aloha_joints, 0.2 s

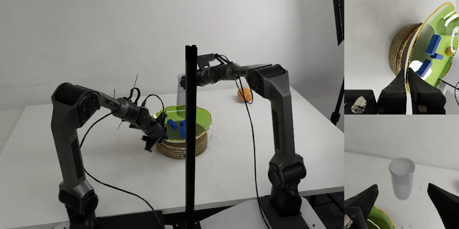R joints 17 110 -83 -3 8 4, 542 -131 198, 83 25 -50, 29 -96 0, 100. L joints -42 93 -48 -3 9 -89, 300 28 88, 48 -43 -77, 58 -50 64, 5. Camera -665 126 747, 86 -12 -50, -15 -99 -2
[-0.735, 1.620, -0.836, -0.046, 0.156, -1.552, 0.05, 0.291, 1.912, -1.455, -0.061, 0.139, 0.075, 1.00]

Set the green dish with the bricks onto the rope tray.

[-0.750, 1.634, -0.880, 0.047, 0.245, -1.647, 0.00, 0.291, 1.912, -1.455, -0.061, 0.139, 0.075, 1.00]
